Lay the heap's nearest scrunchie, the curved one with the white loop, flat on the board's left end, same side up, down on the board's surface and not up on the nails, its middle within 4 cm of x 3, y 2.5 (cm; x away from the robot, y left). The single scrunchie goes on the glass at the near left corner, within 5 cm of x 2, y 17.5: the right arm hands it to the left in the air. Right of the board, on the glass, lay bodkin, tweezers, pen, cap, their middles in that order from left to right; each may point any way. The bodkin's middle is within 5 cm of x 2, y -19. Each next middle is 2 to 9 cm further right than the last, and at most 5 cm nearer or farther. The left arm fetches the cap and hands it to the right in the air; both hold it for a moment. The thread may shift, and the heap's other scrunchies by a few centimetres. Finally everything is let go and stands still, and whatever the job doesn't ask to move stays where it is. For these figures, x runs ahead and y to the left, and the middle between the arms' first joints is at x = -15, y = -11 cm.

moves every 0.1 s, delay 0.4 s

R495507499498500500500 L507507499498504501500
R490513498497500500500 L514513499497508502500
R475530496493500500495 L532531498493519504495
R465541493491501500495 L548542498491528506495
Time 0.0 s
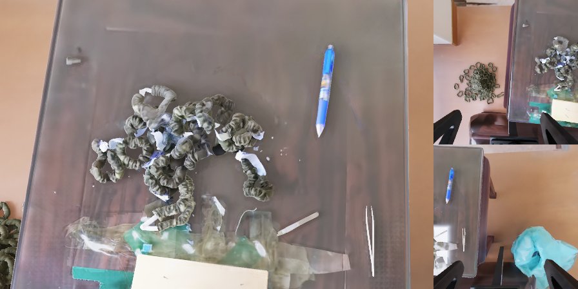C574 R596640282500589545600501498092 L418641283502589545600499498092

R459548491489502499492 L557549497491535508492
R460549491490505498492 L559549498492538508492
R460549493491506498492 L558551500493539509492
R460551494491507498492 L558554503493539510492
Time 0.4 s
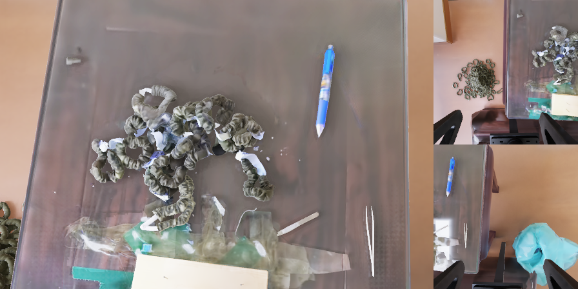C574 R588651281496594535600503503088 L426650282507593535599499483088

R460553495490508498492 L559557503492540510492
R459557497488508498492 L559557503493540510492
R459557497487508498492 L558556502493541510492
R460556496488507498492 L557555501493541510492
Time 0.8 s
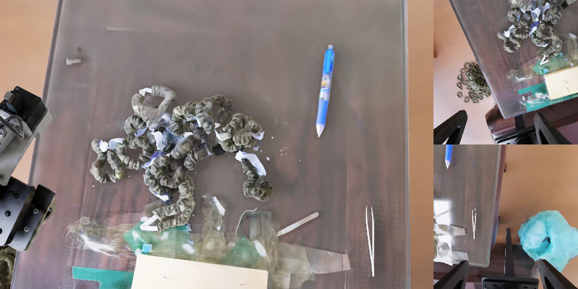C574 R573669276497598520600502506077 L446667280511597519584501445076

R467548497491507499492 L548549500494536509492
R473542497493506500492 L540542501496531507492
R483529498496506501492 L526526505500520503492
R489521498498504501492 L516516506502512501492
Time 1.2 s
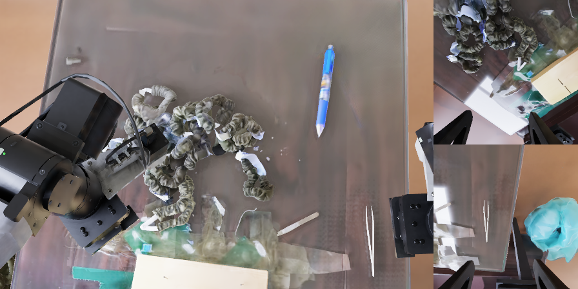C574 R559689273500600505600500505065 L466686280506600504554500416064

R494511497499503501492 L508507506502506500492
R496506496498502501492 L504504503501504500492
R497503495497502500492 L502503499500504501495
R498503494496501500492 L501503497499503501500
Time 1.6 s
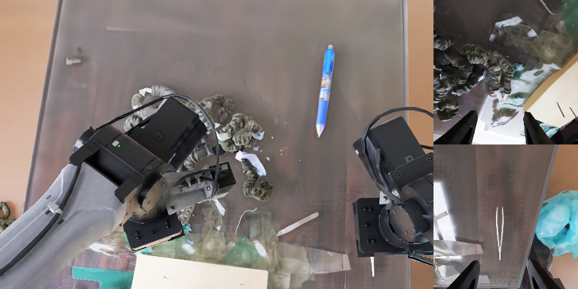C574 R553700274501600501600499501053 L476699280500600499533499406052

R498503493496501500492 L500503496498503502500
R498502493496501500492 L500503496498503502500
R499501493497501500492 L500503495498503502500
R500501494497501500493 L499502496498502502500
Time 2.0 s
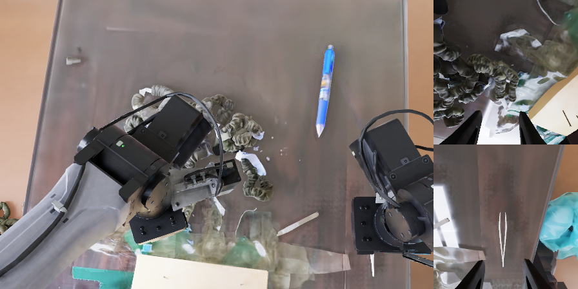C574 R552701274500600502600500500042 L477699282502600502532501405044

R501500495 L499500497
R501500495 L498500498
R502500496 L498499498
R502500497 L498498498
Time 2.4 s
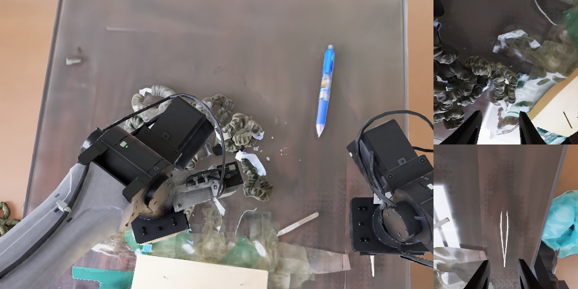C574 R551701274500600501600500499030 L477700282501600501530501404044

R501500498 L499498498
L499498499
hold
hold
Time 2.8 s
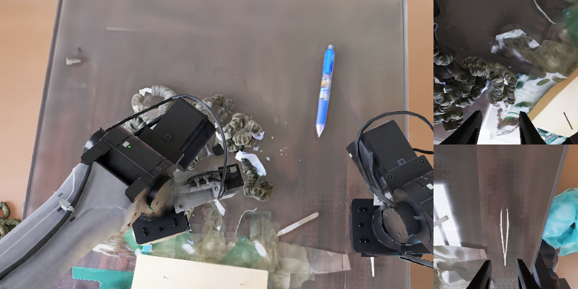C574 R552701273500600499600500499029 L477700281500600500529500404044

hold
hold
hold
R500508501 L501506500
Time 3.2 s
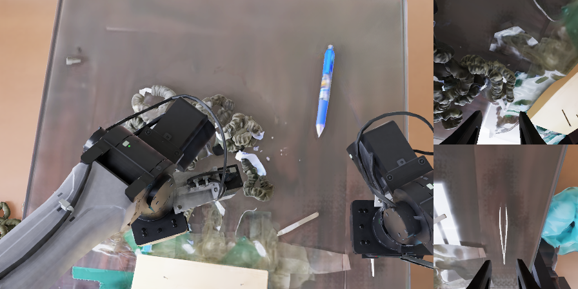C574 R552701273500600499600500499029 L477700281500600500529500404044

R499517502 L502512500
R499524502 L502522499
R498527505 L503531499
R497521507504500501500 L502531500
R496515509505500502500 L504526503502499498500
R496508510505500502500 L505518505504499497500
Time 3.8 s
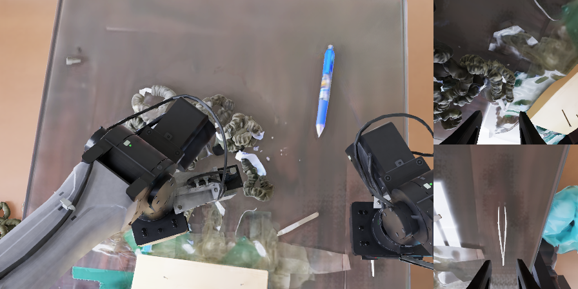C574 R552705271502600496600498499029 L477701281499600499529499404044

R496505509504500502500 L505515505504499497500
R497504507504500501495 L503512504503499497500
R498503506503500501495 L503510503502499498500
R498503505503500501492 L502508502502499498495
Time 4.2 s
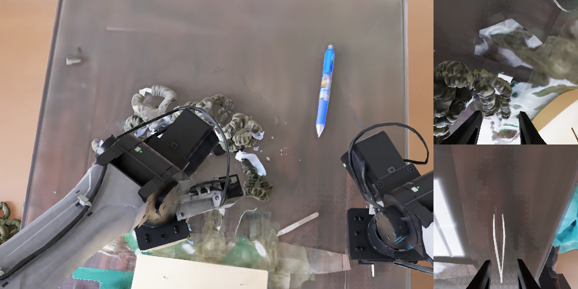C574 R552710271502600496600498499029 L476708280498600497528498404044

R499503505503500501493 L501508501502499499495
R499502504502500501492 L501507501502499499492
R499501503502500500493 L501507501501499499494
R500501503501500500493 L501506501501499499492
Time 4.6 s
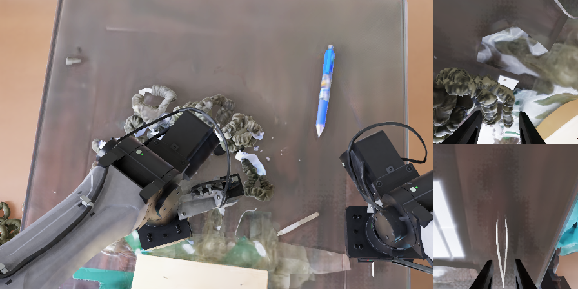C574 R552711272501600497600499499023 L477709280499600498528499404042

R500501501500500500494 L502504501501499499494
R500500500500500500495 L501502501501499499492
R500500500500500500495 L501499501500499500492
R500500500500500500495 L500499500500499500492
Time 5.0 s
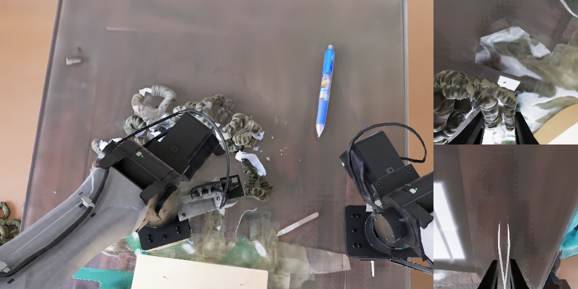C574 R551711273500600499600500499012 L477710281500600499528499404032

R500500500500500500495 L499499501500499500492
R500500500500500500495 L500499501500499499495
R500500500500500500506 L500499502500499499495
L500499502500499500506
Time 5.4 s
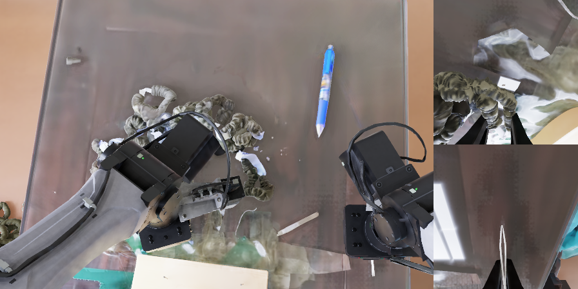C574 R552711273501600499600499499007 L477711280500600499528499404025

hold
L500499502
hold
hold
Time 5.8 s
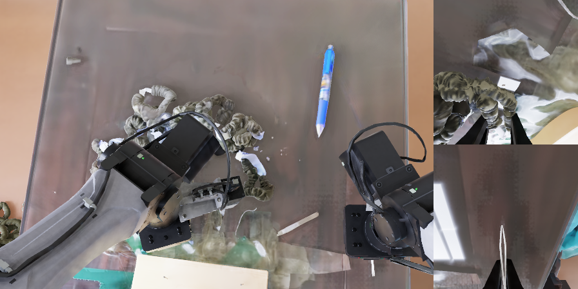C574 R551711273501600499600499499007 L477711280500600499528499404025

R500492500 L502498495
R500485500 L504497488
R494465496 L505485484
R489445491 L505473481
R470453480501504501500 L494457465500492499500
R457471466501507501500 L480442451500483499500
R458497458499510499500 L468444435499472500500
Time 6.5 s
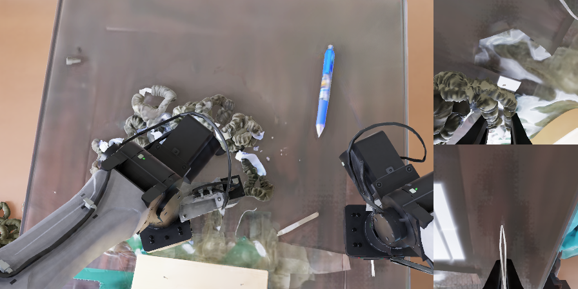C574 R552710272501600498600499499007 L478711280499600500530500404025

R464510462498512498500 L460456424496465502500
R482517477498512499500 L464491436494472503500
R491521490499510499500 L471517452493481504500
R497518499500507500500 L482525473495490504500
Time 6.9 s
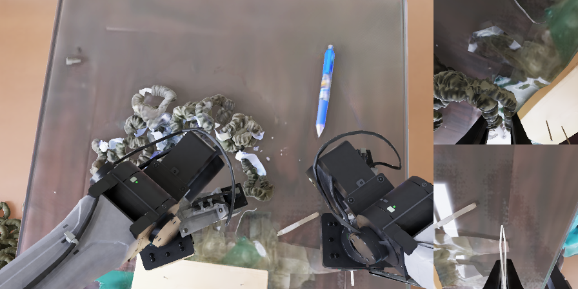C574 R536702263500600500600500500007 L476696268503600505544503410025

R498512502501505501500 L493521486498495501500
R498507503502503501500 L503510497501498497500
R498505502 L505508499502500497500
R499505502 L503507498
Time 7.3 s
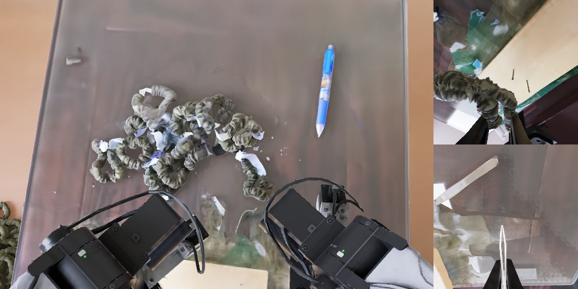C574 R533708258502600498600498493007 L467699253497600498560501420025

R500506501 L502508497
R501504500 L501508496
R501502500 L501508496
L500506496
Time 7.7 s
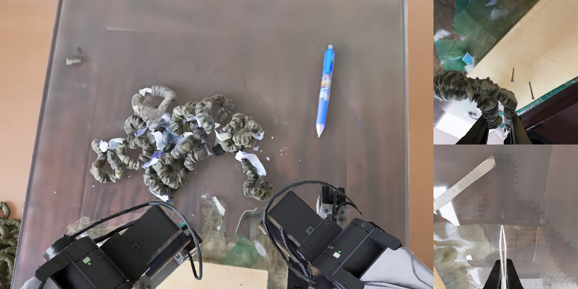C574 R532710259500600499600500491007 L467702254499600500562501421025

L500504496
L500502496
L500502495
L499502495
